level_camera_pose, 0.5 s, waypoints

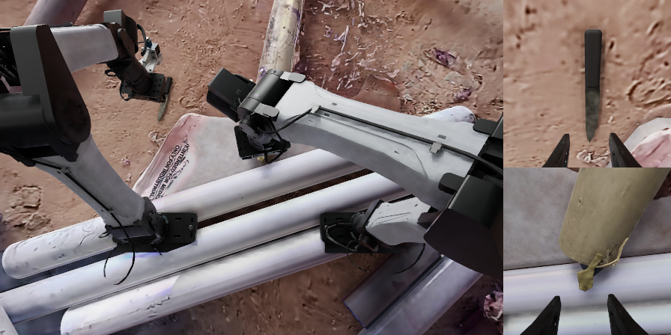R 21 545 141, -1 100 1, 98 1 19, 48. L -272 651 314, 1 100 2, 98 0 -17, 40. Camera 703, 0 99 17, 100 0 0
R505636285499600501598501519048 L432663329501600502598500483040

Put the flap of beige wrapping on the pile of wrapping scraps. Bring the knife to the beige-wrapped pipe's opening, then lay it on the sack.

R506638284501600498598499519048 L433665327501600499598499482040
